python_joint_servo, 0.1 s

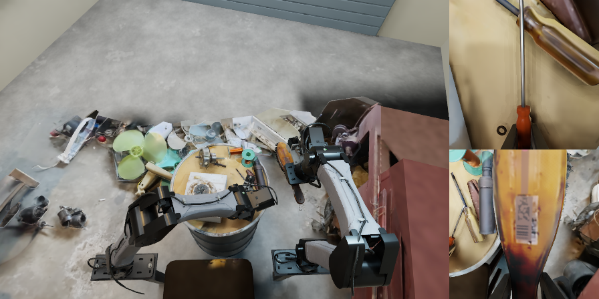R joints 1 72 60 -64 -5 -8, 247 -274 139, 23 11 -97, 18 -98 -7, 31. L joints -71 123 90 -49 -17 -49, 189 -93 16, 33 -2 -94, -35 -93 -10, 13. Camera -110 -46 925, 52 0 -86, -2 -100 -2
right.servo_j([0.022, 1.252, 1.049, -1.122, -0.091, -0.134])
right.gripper.move(0.031)
left.servo_j([-1.243, 2.151, 1.571, -0.848, -0.294, -0.854])
left.gripper.move(0.013)

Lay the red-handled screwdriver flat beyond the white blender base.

right.gripper.move(0.000)
left.servo_j([-1.242, 2.084, 1.662, -0.998, -0.287, -0.853])
left.gripper.move(0.000)
